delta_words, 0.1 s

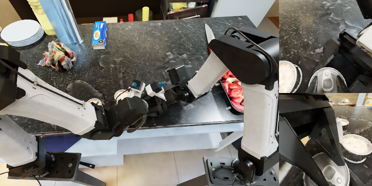R 4 542 299, -93 25 -27, -28 2 96, 63. L -2 520 302, 37 58 73, 90 -4 -43, 33. Camera 562, -1 83 56, 100 1 0

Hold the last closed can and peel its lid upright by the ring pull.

R right 0 close 40 L left 1 down 5 near 1 tipnear 1 tipleft 1 close 1
